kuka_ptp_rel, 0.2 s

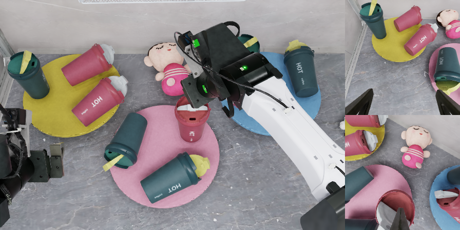R joints 31 115 115 -54 -1 -2, 444 -35 236, 50 31 -81, 54 -84 0, 0. L joints -2 52 47 -35 -2 -1, 295 299 224, 77 -1 -64, -1 -100 0, 93. Camera -4 -6 866, 51 3 -86, 1 -100 -2

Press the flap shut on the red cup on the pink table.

R: PTP_REL {A1 0.91, A2 -3.90, A3 -8.01, A4 5.40, A5 0.66, A6 1.18}
L: PTP_REL {A1 -0.01, A2 0.02, A3 0.06, A4 -0.33, A5 0.07, A6 0.01}
